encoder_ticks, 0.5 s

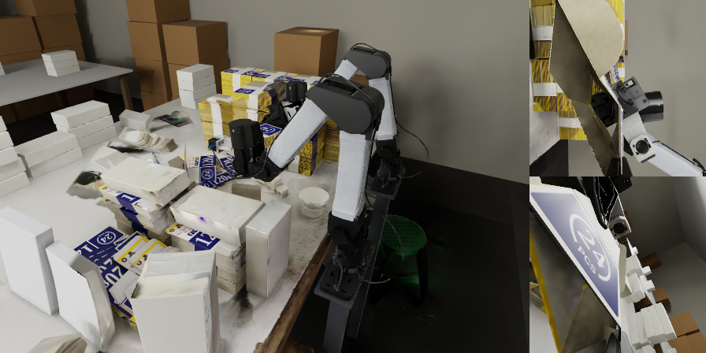R joints 2 107 49 51 -73 -68, 394 -52 309, 25 97 -3, 47 -9 88, 2. L joints -2 91 35 48 64 -82, 353 63 322, 39 -92 -6, 0 -7 100, 2. Camera -103 822 715, 42 -75 -51, -87 -49 0
2074,3267,2605,2629,1218,1272,2,2020,3088,2450,2596,2778,1120,2

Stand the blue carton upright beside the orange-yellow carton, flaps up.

2074,3267,2605,2629,1218,1272,28,2025,3086,2449,2595,2782,1121,2
